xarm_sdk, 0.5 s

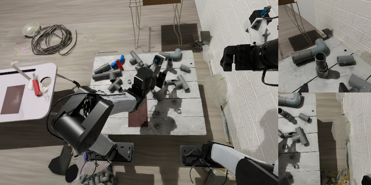R 273 -254 306, 45 1 -89, 0 -100 -1, 95. L 376 -29 118, 80 -51 -32, -54 -84 0, 41. Camera 0 0 700, 39 12 -91, 5 -99 -11
right.set_servo_cartesian([273.0, -253.9, 305.5, -179.2, -27.0, -0.6])
right.set_gripper_position(850)
left.set_servo_cartesian([376.4, -29.1, 117.9, -179.3, -71.3, -33.3])
left.set_gripper_position(370)

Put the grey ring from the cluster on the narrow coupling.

right.set_servo_cartesian([273.1, -253.7, 305.5, -179.2, -27.0, -0.6])
left.set_servo_cartesian([348.5, -29.5, 111.0, -179.6, -58.8, -35.6])
left.set_gripper_position(373)
